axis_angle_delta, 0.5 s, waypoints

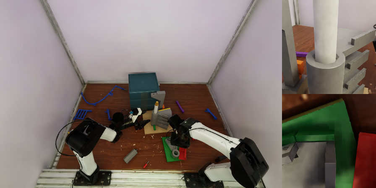R 180 -181 52, 1 1 -100, -22 -98 -1, 37. L 314 9 149, 38 -92 -3, -92 -38 1, 63. Camera -110 35 874, 64 1 -77, 2 -100 0

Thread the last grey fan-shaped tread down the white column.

right position: -0.2 -0.1 -0.4; rotation: -0.47 0.87 0.16 0.5; gripper: 3.6
left position: 0.0 0.0 0.0; rotation: -0.38 -0.91 -0.16 0.1; gripper: 6.4
